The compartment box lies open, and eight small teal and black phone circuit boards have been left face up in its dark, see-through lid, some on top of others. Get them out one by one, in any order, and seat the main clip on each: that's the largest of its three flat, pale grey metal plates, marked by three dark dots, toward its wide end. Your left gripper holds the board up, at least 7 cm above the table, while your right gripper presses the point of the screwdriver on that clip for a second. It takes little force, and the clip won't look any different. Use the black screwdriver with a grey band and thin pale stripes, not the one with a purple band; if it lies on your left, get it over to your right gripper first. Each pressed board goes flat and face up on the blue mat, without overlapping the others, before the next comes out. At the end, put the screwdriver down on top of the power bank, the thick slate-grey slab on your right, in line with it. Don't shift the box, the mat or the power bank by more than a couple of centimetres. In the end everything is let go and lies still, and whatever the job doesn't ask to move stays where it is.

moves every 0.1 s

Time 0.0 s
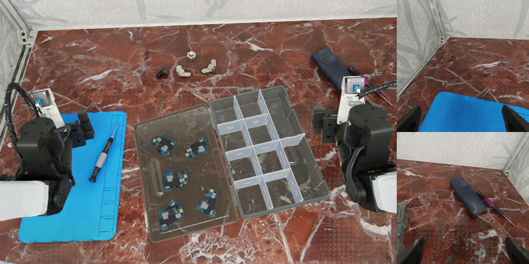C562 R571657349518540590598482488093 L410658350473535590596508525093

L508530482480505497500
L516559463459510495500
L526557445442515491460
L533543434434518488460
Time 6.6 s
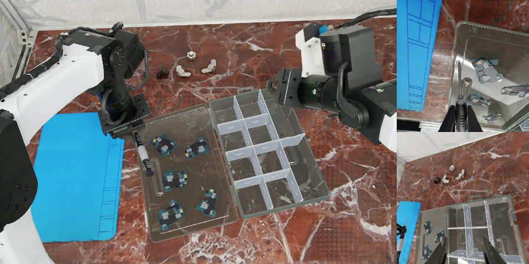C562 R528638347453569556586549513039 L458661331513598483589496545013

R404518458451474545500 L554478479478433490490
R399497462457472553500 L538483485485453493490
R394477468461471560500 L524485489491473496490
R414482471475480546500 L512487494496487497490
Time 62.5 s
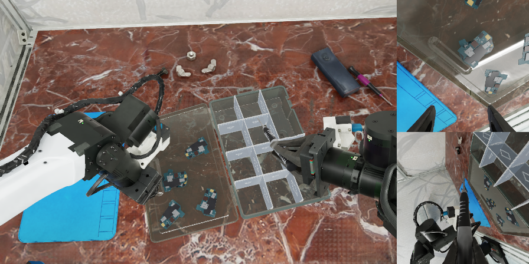C562 R525633312426544551522588457013 L461661305511599506582494443059

L553524480499512497500
L534521485498507499500
L521516489498504500500
L510510496
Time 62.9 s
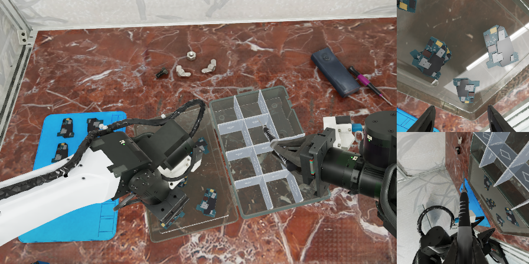C562 R525633312426544551522588457013 L474667297513599502571493430059

L505507500
L503506502
L502506501
L502506501
L502506501
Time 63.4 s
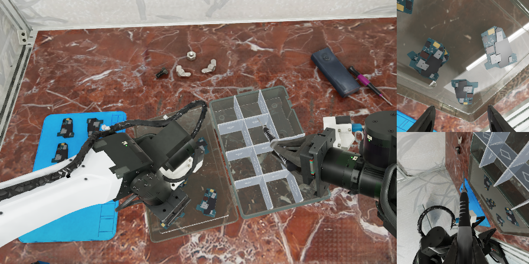C562 R525633312426544551522588457013 L474667297513599502572492431059

L502506501
L502503501
hold
hold
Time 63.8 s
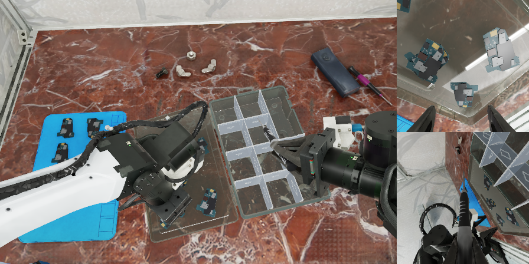C562 R525633312426544551522588457013 L475669297513599502573492432059

hold
hold
L506506503502501498500
L513511507504502496500
L512520504503502497500
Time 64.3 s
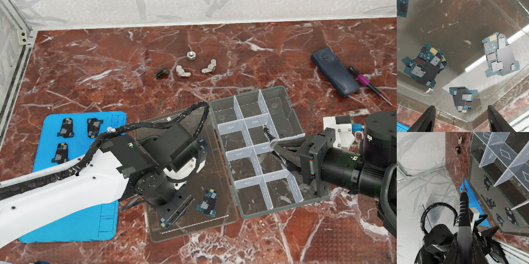C562 R525633312426544551522588457013 L476671298514599503572492432059

L510524501502502498500
L504519499501501500500
L501513499500501500500
L500506500
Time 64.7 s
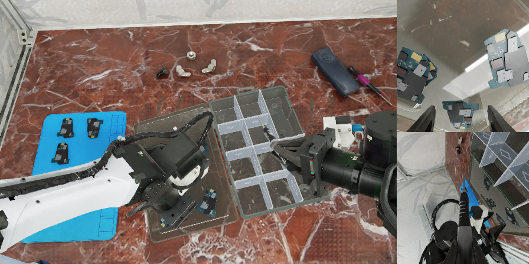C562 R525633312426544551522588457013 L477677297514599502572492431059

L499505499500500501500
L499503499
L499502499
hold
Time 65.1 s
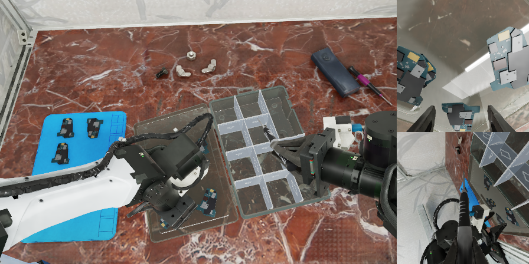C562 R525633312426544551522588457013 L477678297513599502572491431059

hold
hold
L500500500500501500460
L500500500500501500460
L500500500500501500460
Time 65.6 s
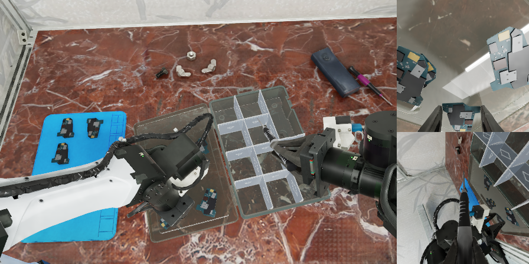C562 R525633312426544551522588457013 L477678297513599502572492431043

L500500500500501500460
L500500500500500500460
L499493500502500498490
L498485500505500495490
L491471502506490493490
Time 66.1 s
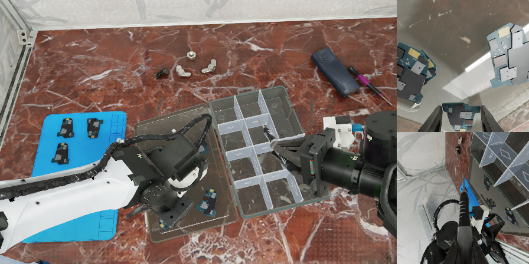C562 R525633312426544551522588457013 L476677296514599503572491431043

L486457505508480492490
L485460520503465496490
L482471530497454501490
R493500497499498500490 L478482538491443506490
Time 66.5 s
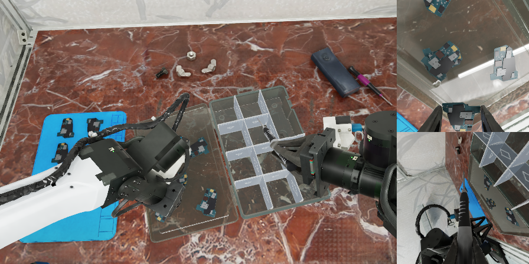C562 R525633312426544551522587457013 L474666301518598510589488456043

R487500495498495500490 L476486538489437508490
R470500490496489499490 L473487535488432507490
R455497487496483498490 L470487533488430507490
R441492485496479498490 L469487532489429505490
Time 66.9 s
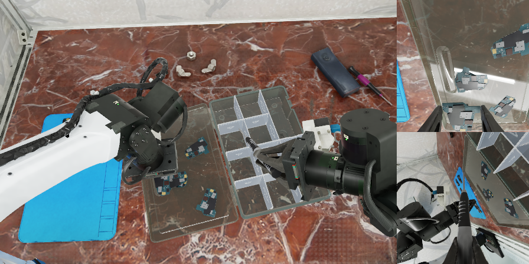C562 R515636308421548537530584456013 L469663315507600506598492519043

R437492485496479498490 L470487530490430505490
R434493483496480498490 L471489521490433505490
R432492484497480498490 L474490514490435505490
R433494495498484499490 L480492509493454504490
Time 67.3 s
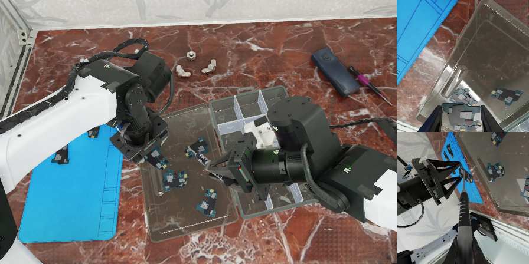C562 R496636304417553516543580459013 L464660323503600501572497570043

R435496506498488499490 L485493508496472503490
R448501515498494499490 L490494504498486502490
R457503520499497499490 L492495501498493502490
R473504516499499499490 L492496499498495502490
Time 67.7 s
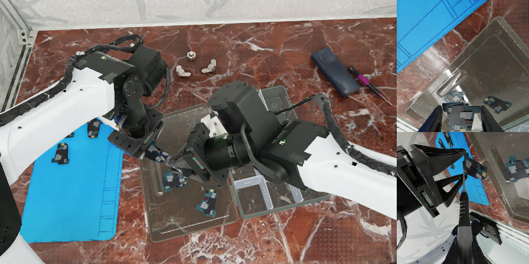C562 R477640309418557505550576460013 L462660326502600500555499583043

R483504511 L493496499498496502490
R491500504 L493496500499497502490
R494496502 L493496500499497501490
R494494501 L494497500
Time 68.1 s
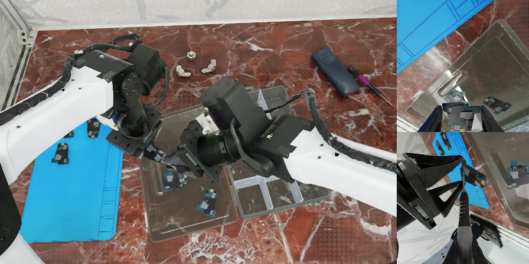C562 R475642310419558504552575459013 L461659326502600499553500585043

R494493501 L496498500
R494493501 L498498500
R494493502
R494494501
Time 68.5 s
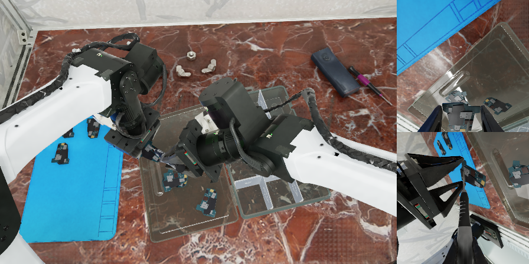C562 R475641310418557504551576460013 L460659325501600498553501585043

R496496501
R498499501
hold
hold
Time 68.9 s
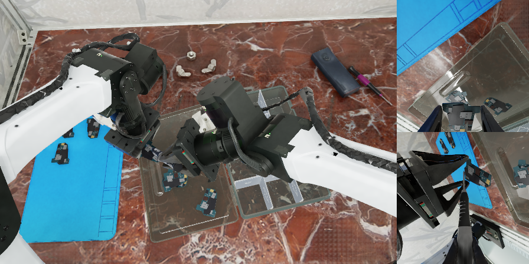C562 R474640310418557505551577460013 L460659325501600498553501585043

hold
R501502500499501499490
R502504499
R502506499498501498490
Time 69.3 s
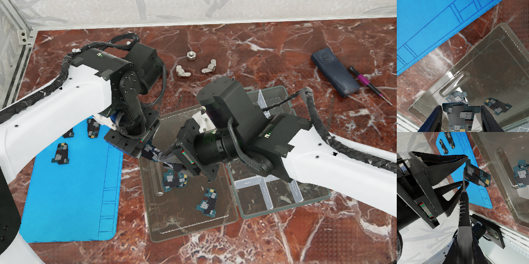C562 R474640310418557505550576460013 L460659325501600498553501585043

R502508499
R503509498498500498490
R504509498498500497490
R504509497
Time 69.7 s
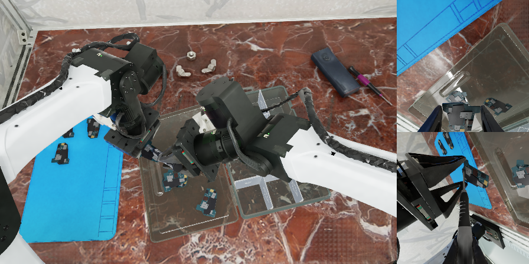C562 R474641310418557504551576459013 L460659325501600498553501585043

R505510496498500497490
R505510496498500497490
R505510496498500497490
R505510496498500497490
R505510496498500497490
R505510496498500497490
R505509496498500497490
R504508497
R503505498
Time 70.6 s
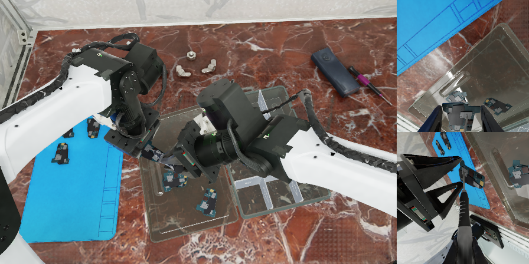C562 R474642310419558504551575459013 L460659326501600498553501585043

R503505498
R503505498
R503505498
R503505498
R503505498
